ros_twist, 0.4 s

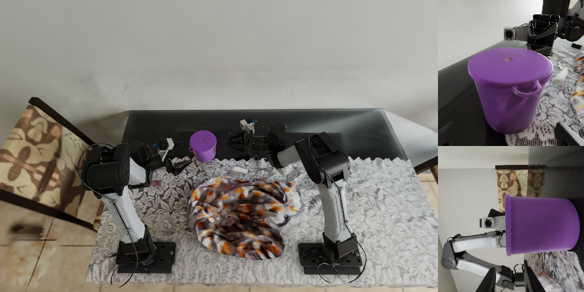R 390 23 96, 4 100 -2, -2 -2 -100, 30. L 364 201 67, 43 -90 -12, -90 -43 1, 95. Camera -81 42 869, 51 2 -86, 1 -100 -2

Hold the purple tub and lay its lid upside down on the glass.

right_twist: {linear: {x: -0.001, y: 0.001, z: 0.002}, angular: {x: 0.00, y: 0.00, z: 0.00}}
right_gripper: {position: 0.030}
left_twist: {linear: {x: 0.001, y: 0.000, z: 0.002}, angular: {x: 0.00, y: -0.01, z: 0.00}}
left_gripper: {position: 0.095}
